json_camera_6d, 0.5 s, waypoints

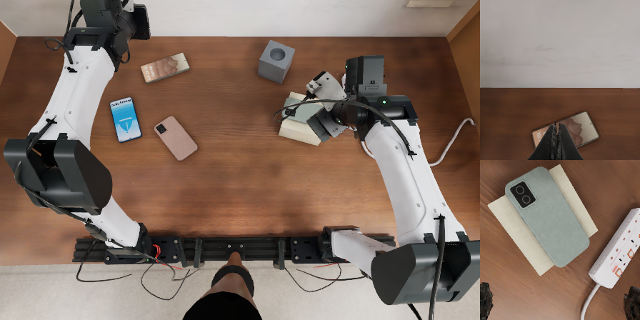R 228 -121 686, -2 -18 98, 75 -65 -10, 91. L -260 -359 666, -6 -64 77, 100 0 8, 0. Camera 806, 1 -34 -94
{"right": {"position": [0.228, -0.121, 0.686], "rotation": [-0.659, -0.738, -0.143, 0.752, -0.651, -0.105], "gripper": 0.091}, "left": {"position": [-0.260, -0.359, 0.666], "rotation": [0.051, -0.769, -0.637, 0.997, 0.002, 0.077], "gripper": 0.000}}

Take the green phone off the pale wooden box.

{"right": {"position": [0.219, -0.150, 0.696], "rotation": [-0.789, -0.613, -0.047, 0.614, -0.789, -0.022], "gripper": 0.091}, "left": {"position": [-0.252, -0.406, 0.719], "rotation": [0.039, -0.795, -0.605, 0.999, 0.010, 0.052], "gripper": 0.000}}
